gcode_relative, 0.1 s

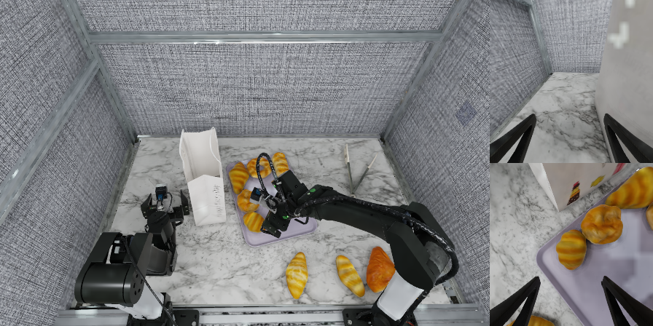R 292 -5 89, 21 45 -87, 90 -43 -1, 88. L 356 333 134, 97 20 -14, 19 -98 -8, 93. Camera -111 75 880, 63 0 -78, -1 -100 0

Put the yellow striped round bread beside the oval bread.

T1 G91 G1 X-0.2 Y0.6 Z-0.1 A0.2 B0.1 C0.2 S89.4
